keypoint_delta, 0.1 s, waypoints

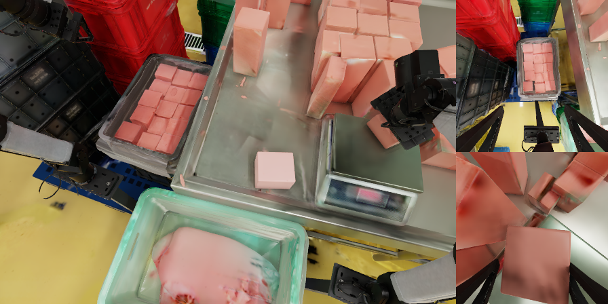R 431 546 343, 39 86 33, 45 14 -88, 95. L -391 428 537, 16 88 45, 94 1 -35, 95. Camera 705, 0 90 43, 100 0 0

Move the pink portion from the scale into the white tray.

R501511512515510483505494477
